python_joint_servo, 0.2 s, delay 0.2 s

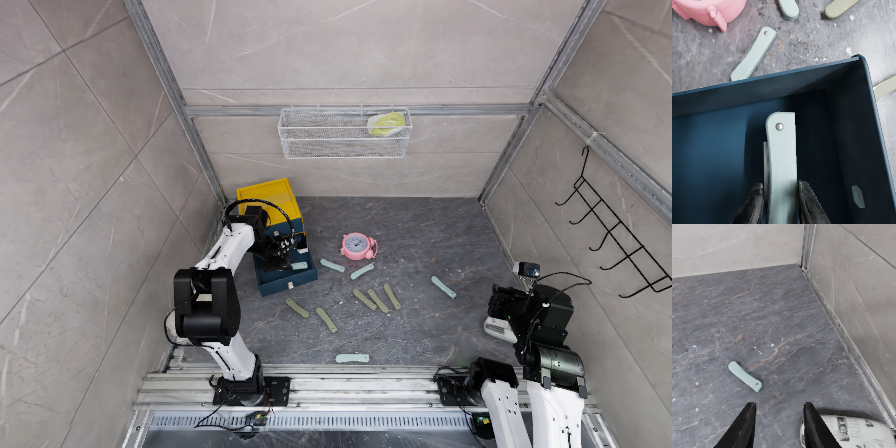R joints -14 21 38 -47 0 0, 191 -354 228, 84 -21 -51, -24 -97 0, 33. L joints 1 97 75 -62 26 81, 333 229 127, 10 -44 -89, -99 -16 -3, 22. Camera -135 70 875, 65 1 -76, 0 -100 -1
right.servo_j([-0.250, 0.359, 0.664, -0.827, -0.005, -0.006])
right.gripper.move(0.033)
left.servo_j([0.009, 1.693, 1.312, -1.076, 0.458, 1.406])
left.gripper.move(0.022)

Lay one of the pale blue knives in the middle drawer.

right.servo_j([-0.376, 0.585, 0.475, -0.462, -0.501, -0.437])
left.servo_j([0.006, 1.695, 1.317, -1.115, 0.451, 1.402])
left.gripper.move(0.033)
